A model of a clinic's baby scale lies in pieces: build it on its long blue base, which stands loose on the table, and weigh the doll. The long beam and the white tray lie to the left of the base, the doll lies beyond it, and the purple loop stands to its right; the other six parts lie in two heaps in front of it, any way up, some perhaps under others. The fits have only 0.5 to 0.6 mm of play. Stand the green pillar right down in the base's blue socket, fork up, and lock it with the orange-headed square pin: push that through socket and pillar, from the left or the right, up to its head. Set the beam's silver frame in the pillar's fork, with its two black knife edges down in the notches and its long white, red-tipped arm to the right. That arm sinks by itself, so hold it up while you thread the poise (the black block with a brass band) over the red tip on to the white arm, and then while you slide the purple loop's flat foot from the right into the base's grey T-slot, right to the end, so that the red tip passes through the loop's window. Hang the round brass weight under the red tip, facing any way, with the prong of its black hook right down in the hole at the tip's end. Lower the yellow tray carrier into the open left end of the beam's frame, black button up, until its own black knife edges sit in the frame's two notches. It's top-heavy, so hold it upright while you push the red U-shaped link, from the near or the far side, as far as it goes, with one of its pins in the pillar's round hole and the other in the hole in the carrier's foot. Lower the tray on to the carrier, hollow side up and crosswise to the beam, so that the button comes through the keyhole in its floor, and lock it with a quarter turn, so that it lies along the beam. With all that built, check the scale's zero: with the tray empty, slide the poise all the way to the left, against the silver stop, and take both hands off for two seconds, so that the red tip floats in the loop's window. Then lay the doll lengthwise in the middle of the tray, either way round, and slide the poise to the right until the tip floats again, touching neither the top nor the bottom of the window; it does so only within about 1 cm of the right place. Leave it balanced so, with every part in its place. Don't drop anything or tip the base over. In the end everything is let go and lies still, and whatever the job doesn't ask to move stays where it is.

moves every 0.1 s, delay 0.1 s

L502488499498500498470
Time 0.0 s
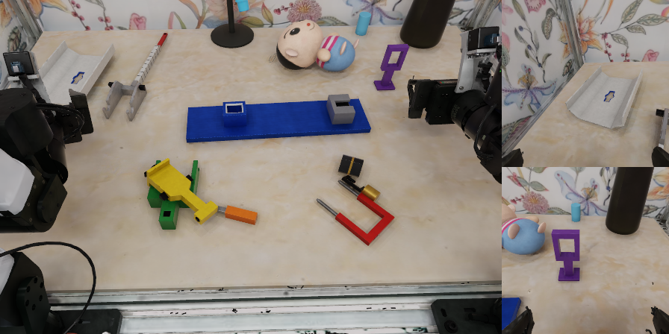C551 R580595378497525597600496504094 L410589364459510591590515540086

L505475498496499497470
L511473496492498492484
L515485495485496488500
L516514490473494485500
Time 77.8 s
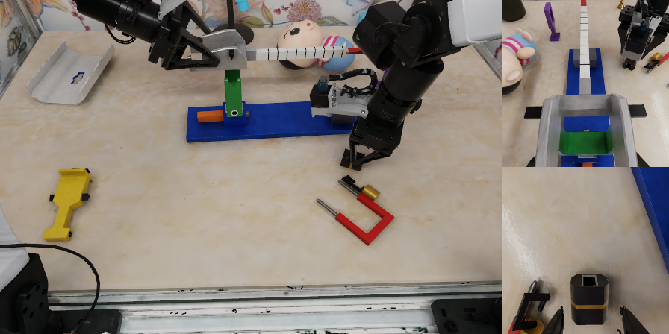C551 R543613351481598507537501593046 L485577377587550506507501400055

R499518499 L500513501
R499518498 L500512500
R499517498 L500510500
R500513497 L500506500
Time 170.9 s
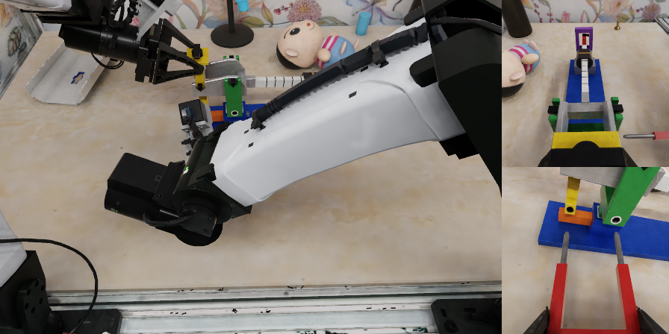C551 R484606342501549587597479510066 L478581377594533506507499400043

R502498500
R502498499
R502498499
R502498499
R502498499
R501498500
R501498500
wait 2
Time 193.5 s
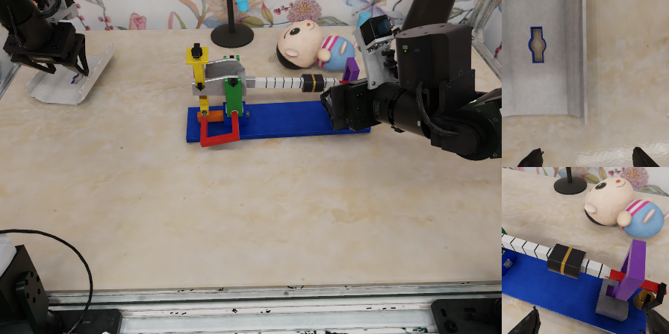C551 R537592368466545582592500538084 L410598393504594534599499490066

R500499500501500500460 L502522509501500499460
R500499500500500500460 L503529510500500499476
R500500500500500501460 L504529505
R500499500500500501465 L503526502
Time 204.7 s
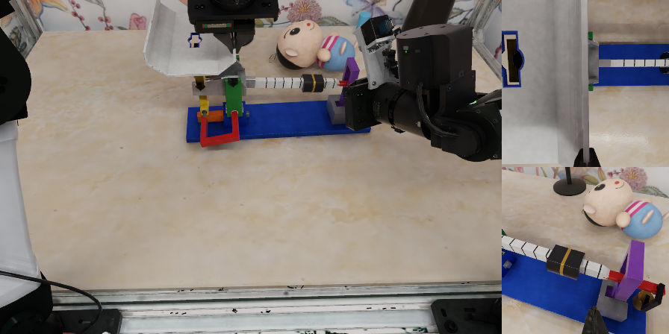C551 R537592368466545583593500538000 L491568362498594535600499509003

L501509501
L501506501
L501505501
L500505500
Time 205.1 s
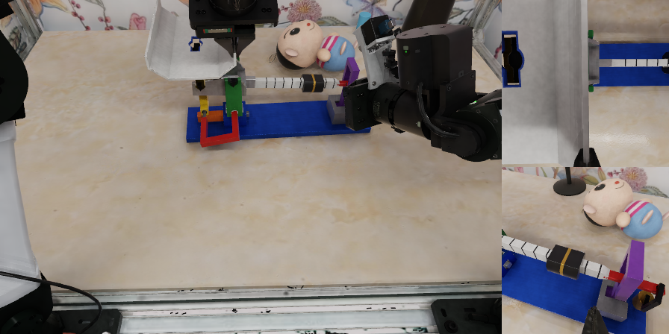C551 R537592368466545583593500538000 L491568362498594535600499509003

L500505500
L500505500
L501503500
hold
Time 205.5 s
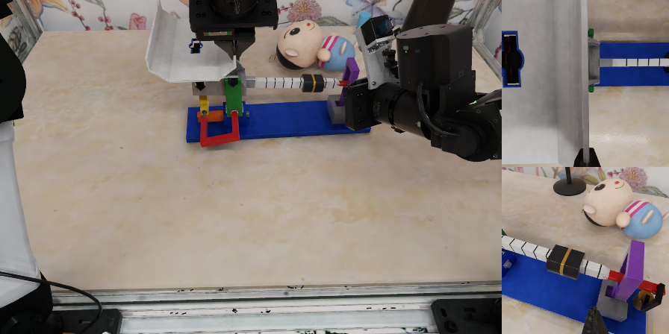C551 R537592368466545583593500538000 L491570362498594535600499509003

hold
hold
hold
L499503500
L499505500500500499498
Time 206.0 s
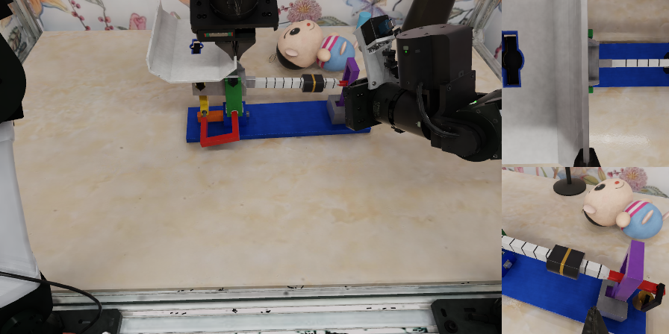C551 R537592368466545583593500538000 L491570362498594535600499509003

L499507500
L500507501
L501506501
L501506501
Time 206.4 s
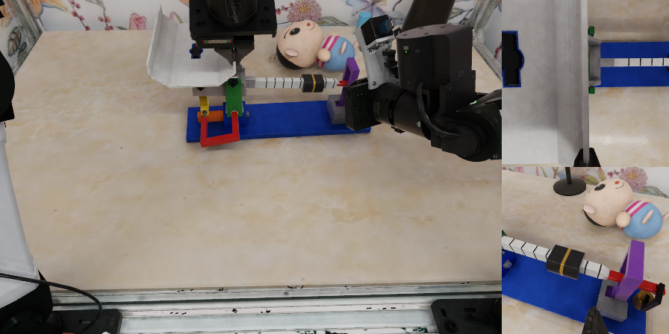C551 R537592368466545583593500538000 L491572362498594535600499508003

L501504500
L500504500
L500504500
L500503500
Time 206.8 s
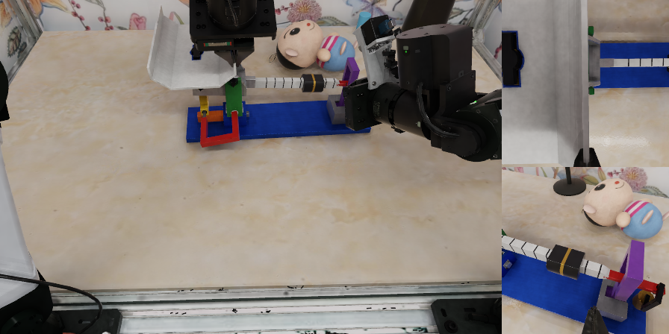C551 R537592368466545583593500538000 L491572362499593536600498508003

L501504500
L501504500
L501503500
L501503500
L501503500
L501503500
L501503499
L501503499
L501503499
L500500499499501500514
L500497499499501499507
L495497495499509500500
L489497492500517500500
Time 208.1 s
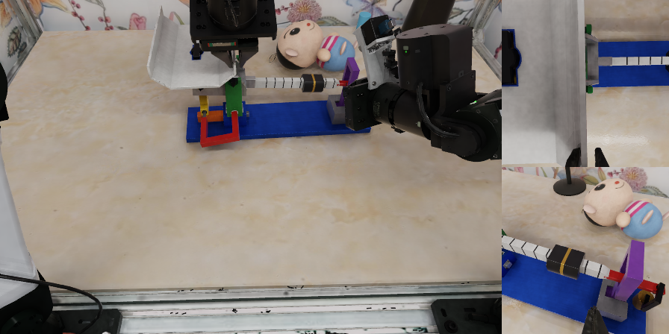C551 R537592368466545583593500538000 L491573361500594535600498506009

L483497489501523500500
L480492490502526499500
L482489493503528498500
L483492495502529499500
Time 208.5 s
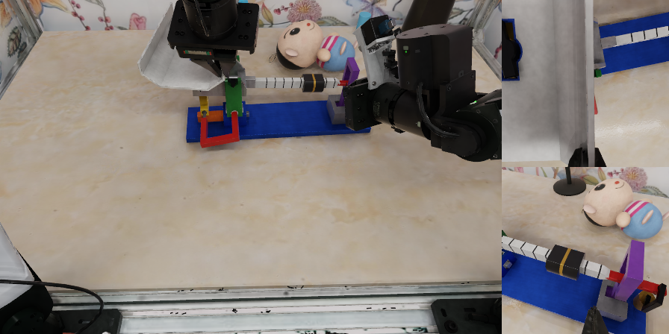C551 R537592368466545583593500538000 L486573357507594533599498483009

L484495496502529499500
L484495496502530499500
L483495497502530499500
L483493498503531499500
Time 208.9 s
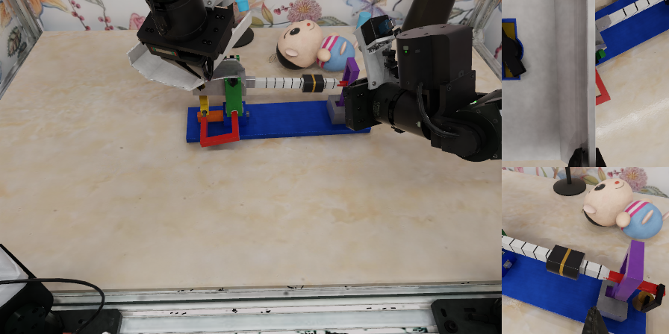C551 R537592368466545583593500538000 L480573355516594529590498458009

L483494499503531499500
L483494500503531499500
L483495501503531498500
L482495500502531499500
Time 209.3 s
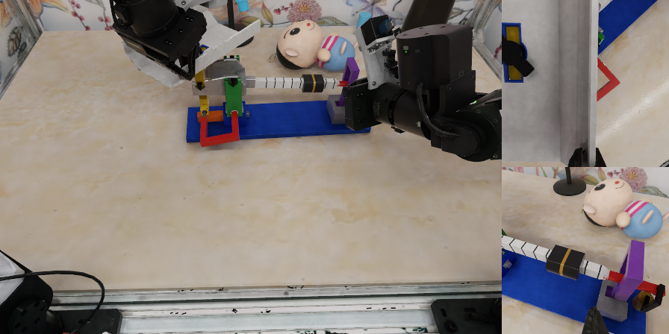C551 R537592368466545583593500538000 L474573356524594524575498434009

L482496499502532499500
L482495500501532499500
L484495501501532499500
L485495503500532499500
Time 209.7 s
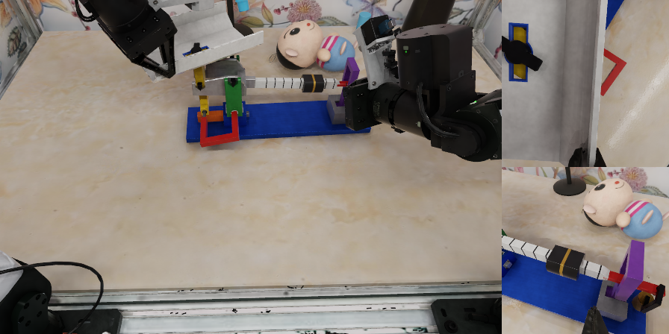C551 R537592368466545583593500538000 L468572357529594519555499416009

L488497504499531499500
L490498503499528498500
L493498502499524498500
L497497499499517498500
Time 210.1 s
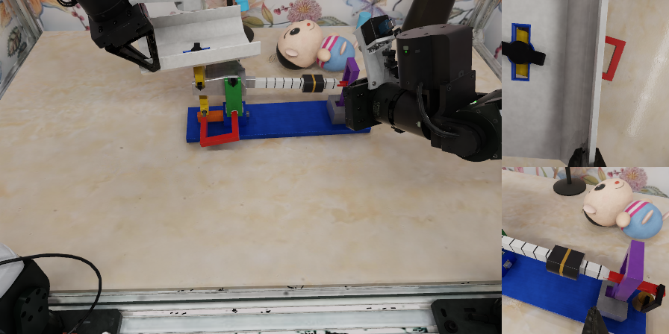C551 R537592368466545583593500538000 L463573360532594511531500405009

L498497499498514498500
L497497500498513498500
L495497502497513498500
L494498502497513498500
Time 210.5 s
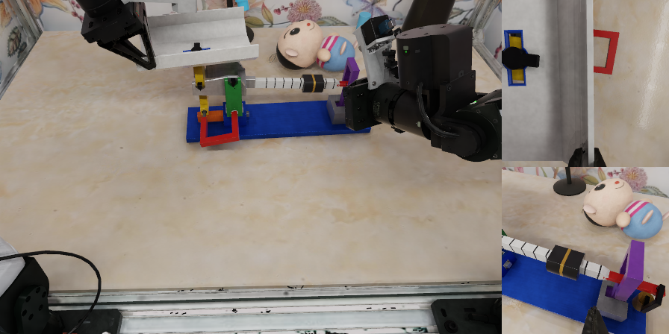C551 R537592368466545583593500538000 L462572361533594507518501402009

L496498500497511498500
L498498497497508497500
L500498496497505497500
L501497496497502497500
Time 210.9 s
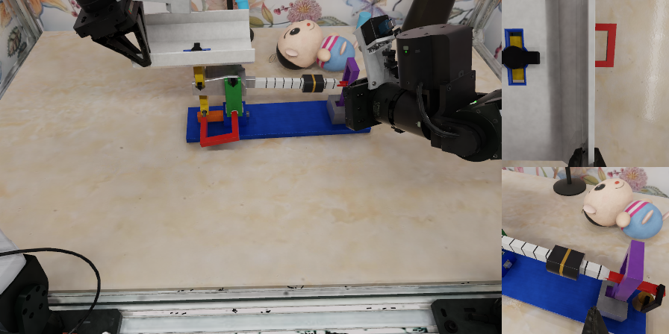C551 R537592368466545583593500538000 L461572362533594504508501400009

L501497497497501497500
L501498497497500497500
L501499497497500498500
L501499498
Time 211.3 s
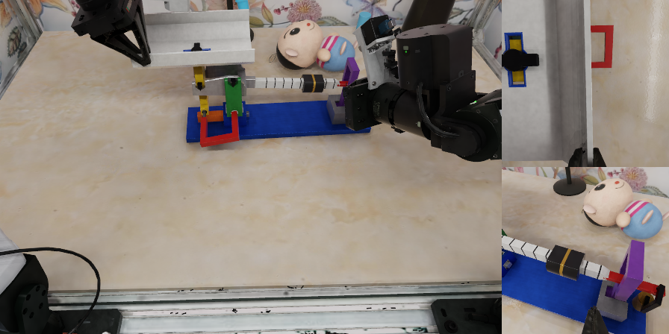C551 R537592368466545583593500538000 L461572362535594503508500400009

L501499499
hold
hold
hold
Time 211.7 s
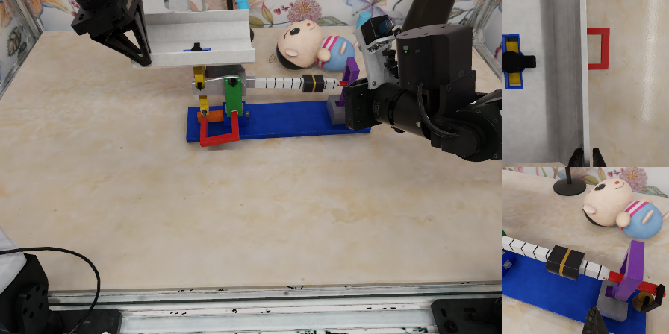C551 R537592368466545583593500538000 L461572361536593501508498400009

hold
hold
R497505510 L495487500500500500512
R494511519500499501500 L491474500500500500512
R490515528 L489465510505499498507
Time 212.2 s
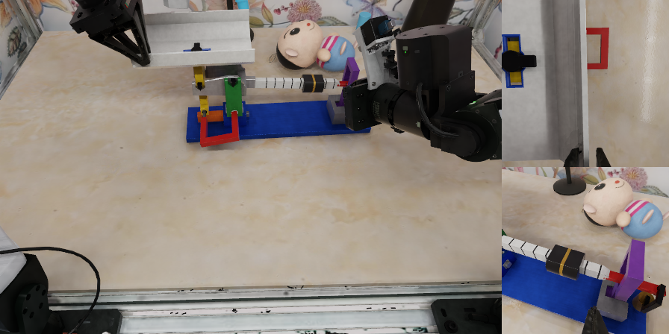C551 R536595369467546582593499538000 L460568362536593503508500400020

R487511535 L490465515509497497500
R489498529504500503500 L494480510506498498500
R492490521506500504500 L493488505505494497500
R496487512505500503500 L490493502504489495500
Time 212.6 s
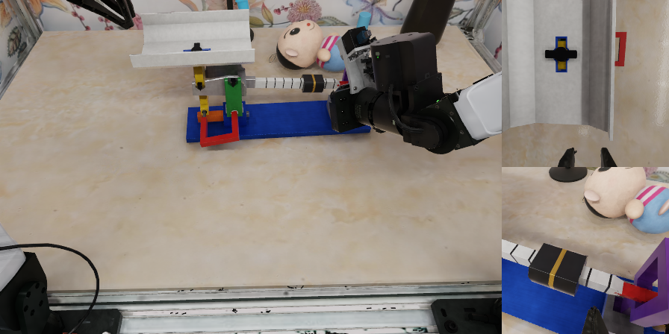C551 R534600375467548581592500538000 L457558366538592512511508401021

R497490510504500503500 L484494498505482492500
R498493508503500502500 L481490495508478490500
R498493508503500502500 L482488491510476488500
R499495507 L483489492511475487500
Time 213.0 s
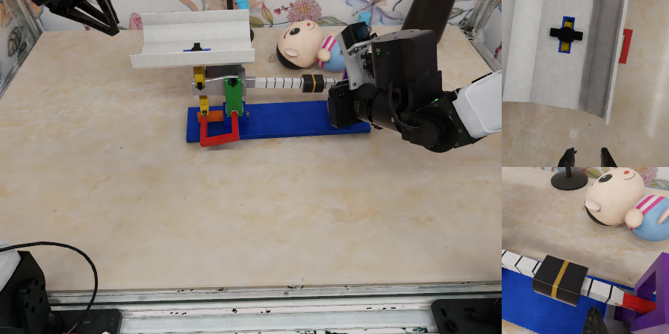C551 R533598376466545582592500538000 L450559363541589520531507405021

R500498505 L485496492510475487500
R500500502 L486501493510475486500
L487505492510475486500
L487506491510475485500
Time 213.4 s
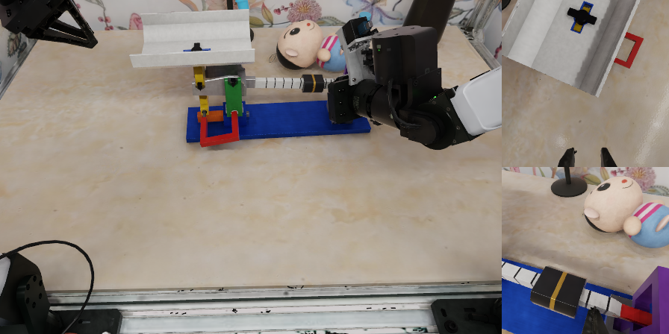C551 R533598378465544583592501538000 L444562357544583535555506417021

L488507492511476485500
L490507494511479487500
L493506498510483489500
L495504501509487491500
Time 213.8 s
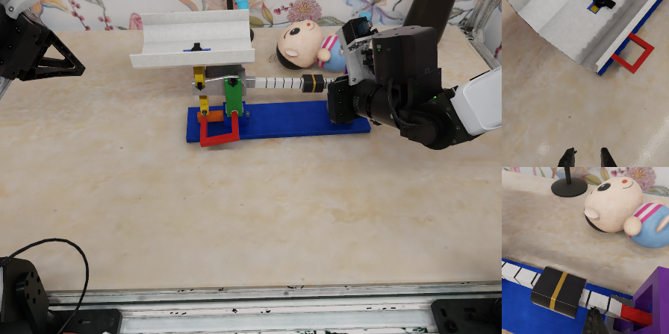C551 R533598378465544583592501538000 L440567350544575549573501432021

L496503503509489492500
L496503503508491494500
L497501502507492495500
L497500503507494496500
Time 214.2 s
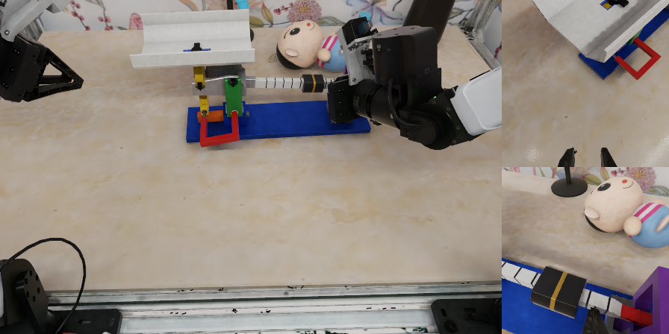C551 R533598378465544583592501538000 L438570349544571555579498439021

L497501502507494496500
L497502501506494497500
L498501501506495497500
L498498503506496498500
